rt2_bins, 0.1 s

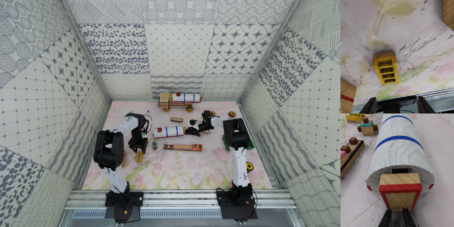R 418 -71 19, -7 91 -42, 100 8 0, 13. L 246 242 74, -37 -3 -93, -18 -98 11, 50. Camera -112 59 894, 63 -1 -78, -1 -100 0

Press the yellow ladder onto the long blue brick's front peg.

0 128 128 128 128 128 128 220 127 128 127 129 129 130 110
